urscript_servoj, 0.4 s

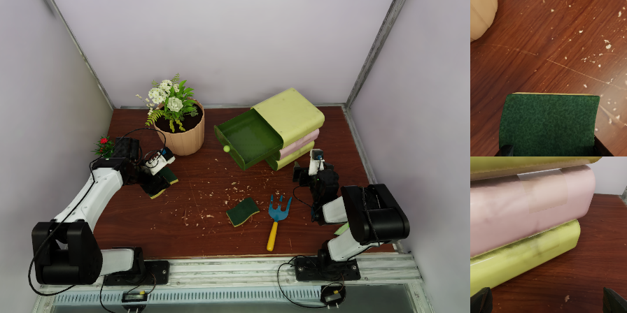R joints 3 88 11 61 3 -2, 356 -296 93, 94 0 -34, 1 -100 4, 89. L joints -1 74 51 -45 20 43, 281 237 130, 32 -37 -87, -76 -65 -1, 51. Camera -157 -12 920, 56 -1 -83, -2 -100 -1
servoj([0.0561, 1.5350, 0.1913, 1.0711, 0.0503, -0.0411]) # right
rq_move(0) # right
servoj([-0.0216, 1.2851, 0.8931, -0.7864, 0.3542, 0.7548]) # left
rq_move(107) # left

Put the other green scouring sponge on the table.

servoj([-0.0108, 1.3416, 0.6913, -0.5157, 0.3888, 0.7747]) # left
rq_move(135) # left
